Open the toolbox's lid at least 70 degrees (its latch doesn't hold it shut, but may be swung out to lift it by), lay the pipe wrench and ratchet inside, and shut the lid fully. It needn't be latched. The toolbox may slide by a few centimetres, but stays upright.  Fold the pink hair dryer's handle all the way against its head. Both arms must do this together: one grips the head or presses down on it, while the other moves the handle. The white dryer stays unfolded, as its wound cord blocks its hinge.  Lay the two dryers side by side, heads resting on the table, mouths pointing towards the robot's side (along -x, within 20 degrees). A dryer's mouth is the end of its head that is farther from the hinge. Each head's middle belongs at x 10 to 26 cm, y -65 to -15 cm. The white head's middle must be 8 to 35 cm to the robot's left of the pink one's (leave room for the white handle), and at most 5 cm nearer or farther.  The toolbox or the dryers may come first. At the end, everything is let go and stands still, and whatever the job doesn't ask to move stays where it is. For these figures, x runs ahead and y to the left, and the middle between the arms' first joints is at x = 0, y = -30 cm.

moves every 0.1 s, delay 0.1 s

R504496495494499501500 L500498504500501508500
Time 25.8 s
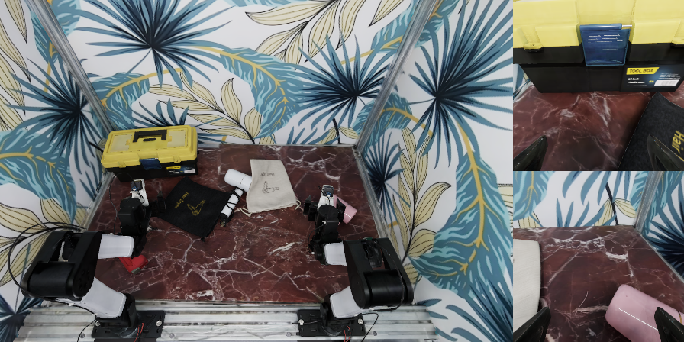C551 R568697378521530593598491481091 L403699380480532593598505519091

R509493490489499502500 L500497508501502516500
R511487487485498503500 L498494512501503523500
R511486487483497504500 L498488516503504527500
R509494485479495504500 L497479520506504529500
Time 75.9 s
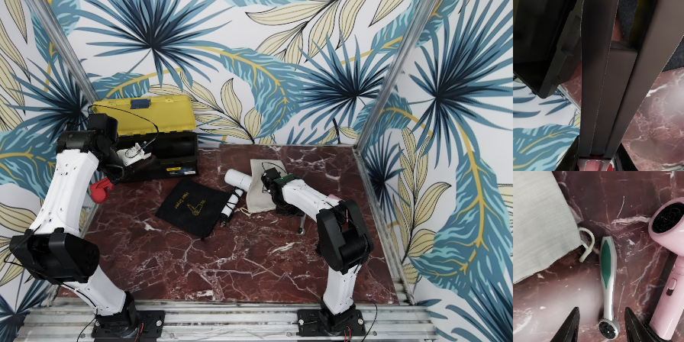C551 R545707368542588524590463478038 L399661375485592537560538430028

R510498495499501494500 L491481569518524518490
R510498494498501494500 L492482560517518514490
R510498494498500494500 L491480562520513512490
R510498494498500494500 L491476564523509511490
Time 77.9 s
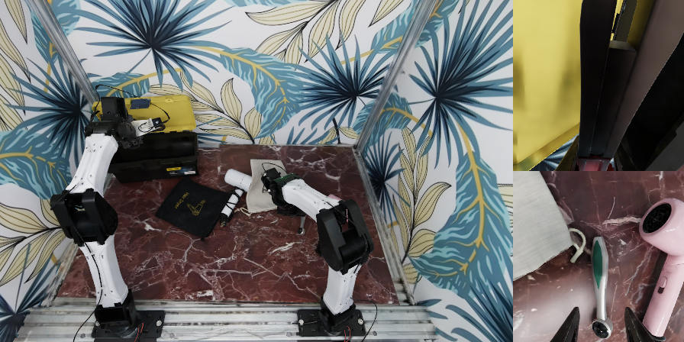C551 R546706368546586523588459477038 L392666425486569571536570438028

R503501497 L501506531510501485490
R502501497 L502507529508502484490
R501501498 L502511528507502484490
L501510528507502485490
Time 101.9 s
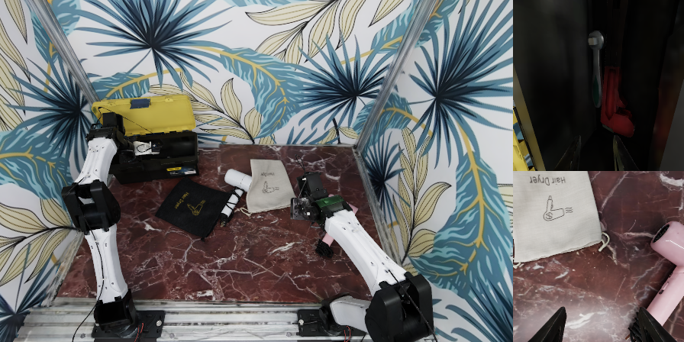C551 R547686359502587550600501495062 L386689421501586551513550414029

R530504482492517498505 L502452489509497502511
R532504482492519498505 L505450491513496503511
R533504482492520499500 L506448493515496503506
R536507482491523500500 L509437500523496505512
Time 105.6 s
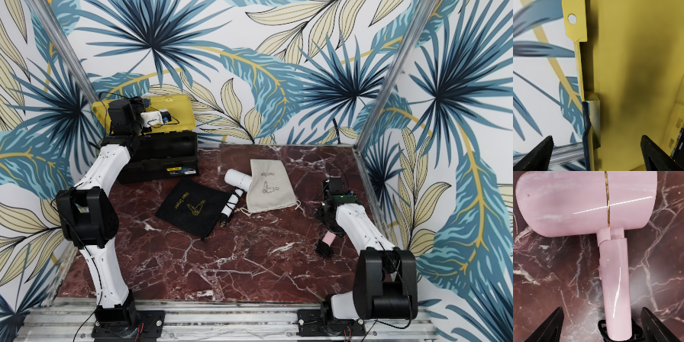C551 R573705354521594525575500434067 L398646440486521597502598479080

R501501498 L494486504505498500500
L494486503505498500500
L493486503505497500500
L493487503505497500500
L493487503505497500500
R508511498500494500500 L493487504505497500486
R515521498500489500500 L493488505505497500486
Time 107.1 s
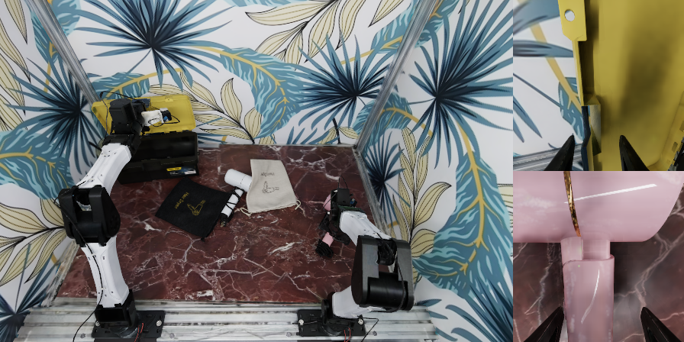C551 R580717353521595525581497441048 L397647442486520597502598480018

R495500507502497503460 L494488503505497500482
R496500506502497502467 L494499501
R496500506502497502468 L494499501
R496500506502497502468 L494499501
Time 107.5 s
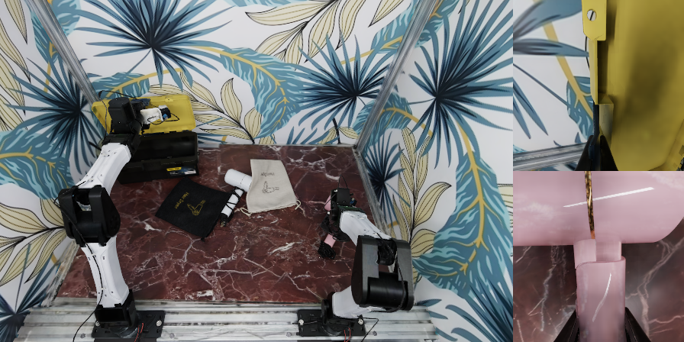C551 R580717354521594525581498442034 L397644442486517598503599484005

R496485504502497502490 L496496490
R496471502502497502490 L498493478502497501496
R496456500502497502490 L500490467503498501496
R497456503503498501490 L499488469502497501496
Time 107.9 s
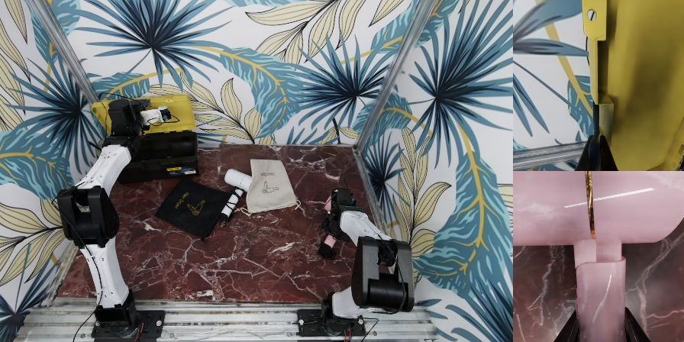C551 R579715351519596521582496443033 L398644438486515598503599485005

R498448508506497500490 L499490469503497501496
R498444508507495500490 L500492468505498501496
R497441506506493500490 L500493462505497501495
R495447506506488500490 L501498460506497501495
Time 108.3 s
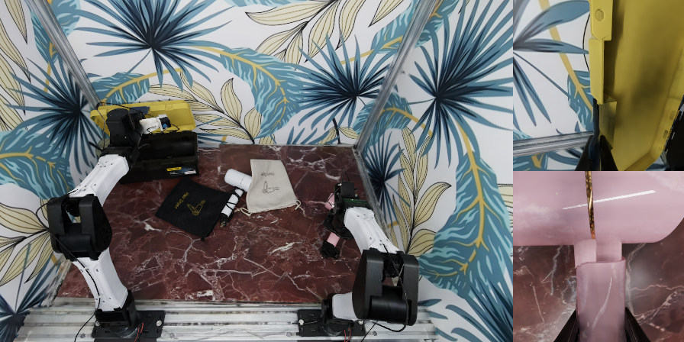C551 R579704349518596521583496445033 L400646429486515598503599485005

R493457505505483501490 L501503461507498502496
R492469503503482501490 L500503466508497502495
R490474503503480501490 L500507468508497502495
R490474506504479501490 L500510469508497502495
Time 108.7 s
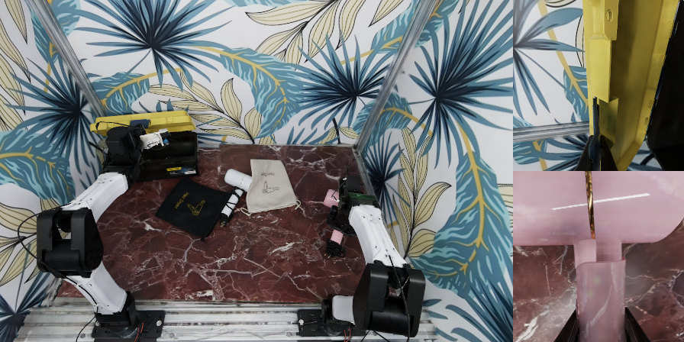C551 R577698347514597519590495458033 L402652418486512598502599488005

R490473510506480501490 L499511470507497502495
R490473512507479501490 L498515472507497501495
R490474512507479501490 L498519474508497502495
R489476512507480501490 L498519476508497502495
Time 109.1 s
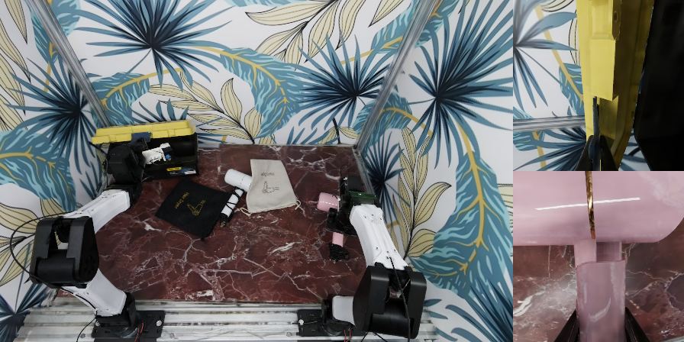C551 R575696345510598517597495475033 L403660409485508599501600492005

R489477511507479502490 L498523478507498501495
R488477511508478502490 L498525481507497501496
R488477511508479503490 L497523483508497501496
R486478511508477503490 L497522487510497502495
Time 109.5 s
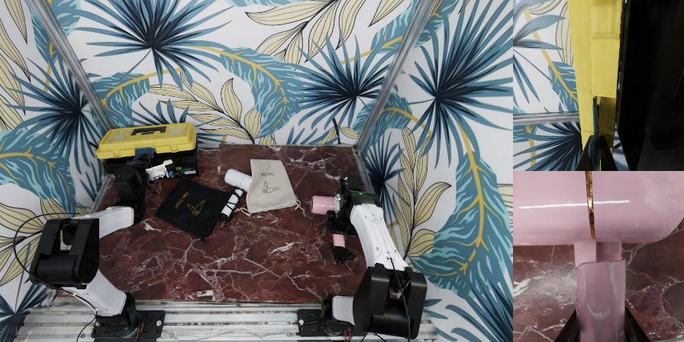C551 R573696344506599515600495493033 L404673402486506599501600494005

R485479511507475503490 L496526488509497502495
R487479512507479503490 L496522490507497501496
R487480511507477503490 L495524491504497501495
R485481511507475504490 L495527492501497500496
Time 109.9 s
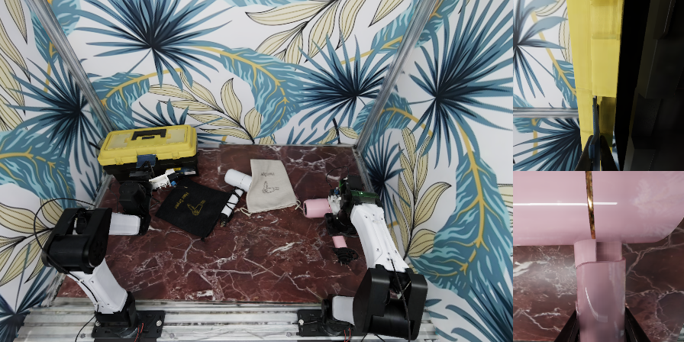C551 R571695343502599514599496512033 L404678400486496599499600504005

R483484509506472505490 L495522493499497500496
R481485508506470505490 L495517495497497500496
R480486508506469506490 L495514496495497500520
R479487508505468506490 L495514496495497499521
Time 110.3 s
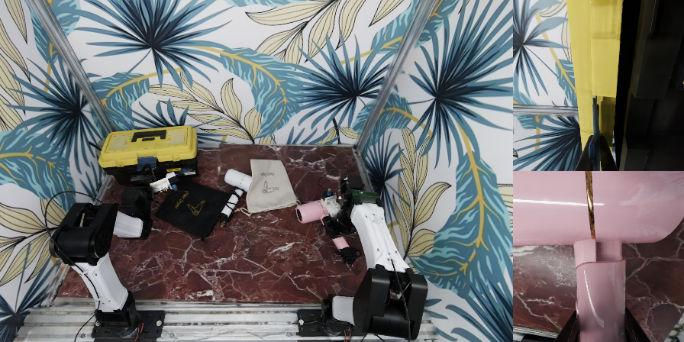C551 R569695341497599512594498535033 L404680399486493599499600507008

R478489507505467507490 L496512497496497499536
R478491507505467507490 L496502498500497499521
R479492507506470508490 L502496485501498499512
R480492506506474508490 L508493472
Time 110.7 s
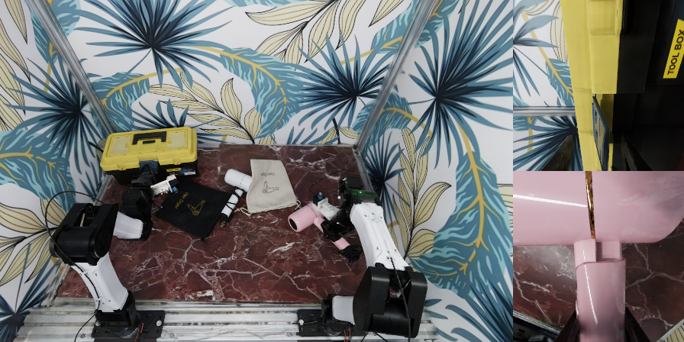C551 R566696341492599509580500560033 L404684398484499599498600501044

R480493505505476508490 L514487461501499499500
R482493505504481508490 L512476469504499499500
R481496503504479509490 L519474482499503499508
R480498502504476510490 L527482491491507499508
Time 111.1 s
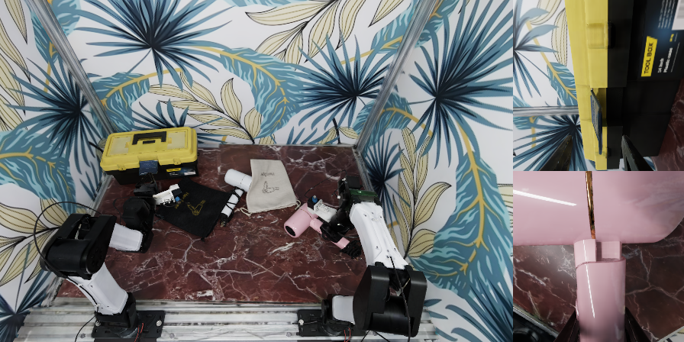C551 R565696341489599509568501573033 L410682388487501599498600499048

R480498502504479510490 L525492494489507499500
R480501500503478510490 L530496498485509499508
R479503499504475511490 L533501503481510499508
R478504498504472512490 L542500504478514499512
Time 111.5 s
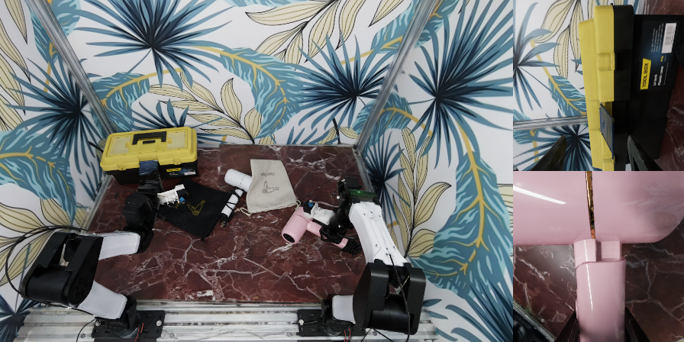C551 R563698340485599507553502585033 L419680387495514599496599486059

R478505498505470513490 L547496502478516498508
R478506499505470513490 L547500500476516498512
R477507498505469513490 L547504498474516498508
R477511498505469514490 L546506498473516498511
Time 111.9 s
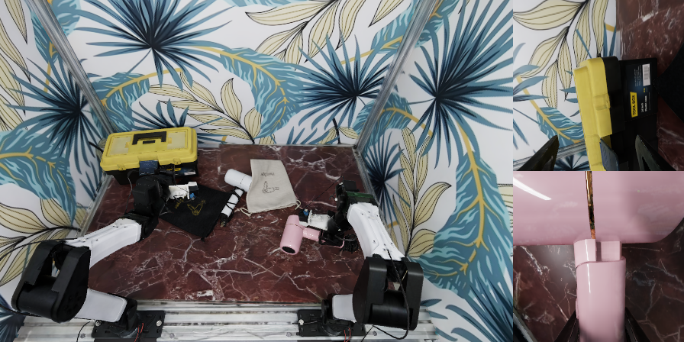C551 R560702339480598503527503596033 L434678389512533594491594467074

R478514498505469514490 L545508499473516498507
R479521498504475513490 L544516501472516498509
R480527499504480512490 L543523501470516498506
R483530501504488511490 L541526503470516498506
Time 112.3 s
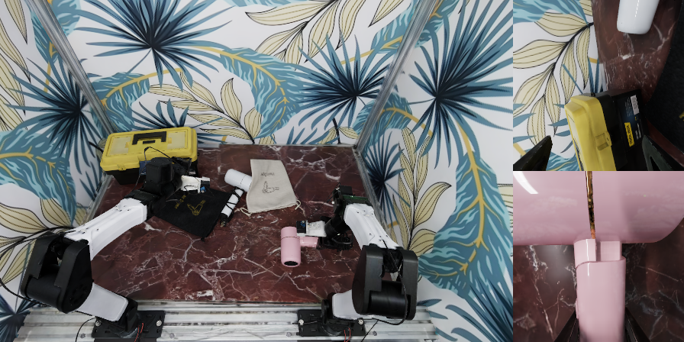C551 R558710337475597498503503600033 L448678393526554580484584449085

R485531504504493510490 L541525505471515497500
R486517507504496510490 L538527507472515496500
R488507507503497508490 L536530508473515496500
R492503503501498505490 L526524502479512497500
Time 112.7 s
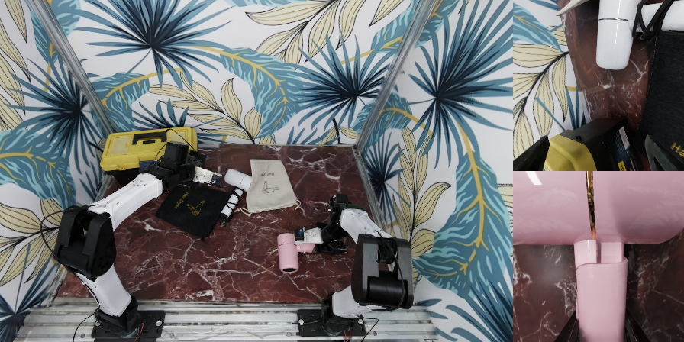C551 R556717337470595499497501600033 L459686399537571560477570432088

R492503502500499505490 L524523502480511497500
R492503501500499505490 L521521502481511497500
R492503500500499505490 L523518508482510497500
R492503500499499505490 L516515501486508497500
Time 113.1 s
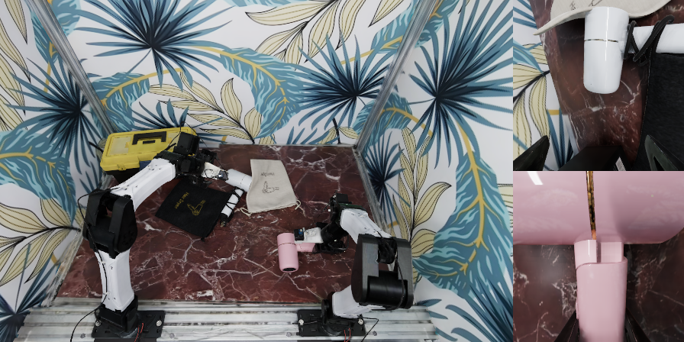C551 R556717337470595499497500600033 L466693404543579544471558424088

R492503499499499505490 L512514497486507498500
R492503499499499505490 L510511495487506498500
R492503499499499505490 L511508501489506497500
R492503500499499505490 L510510499490505497500
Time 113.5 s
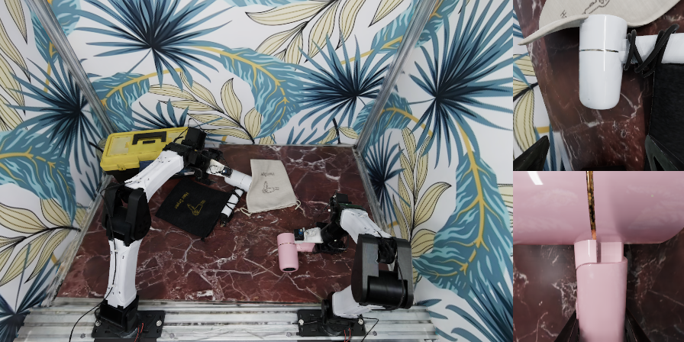C551 R556717338470595499497500600033 L470696407546582534468551421088

R492503500499499505490 L508511496490505498500
R492503500499499505490 L508509495491504498500
R492503500499499505490 L507507497492504498500
R492502500499499505490 L507506497492503498500
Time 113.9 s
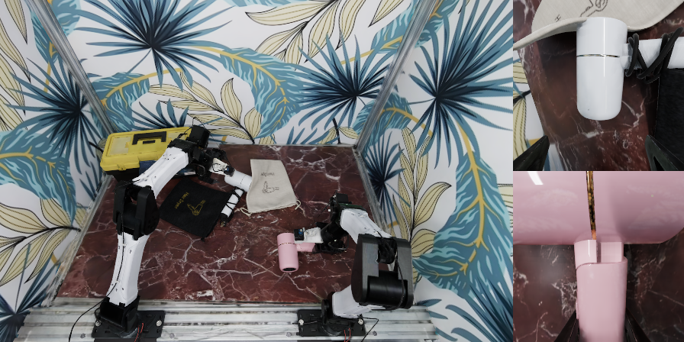C551 R556717338470595499497500600033 L472699408547584528465547419088

R493503499499499505490 L507506498492503498500
R493503499499499505530 L505505495493503498500
R492502500499499505530 L502504493493502498500
R492502499499499504525 L501503491494502498500
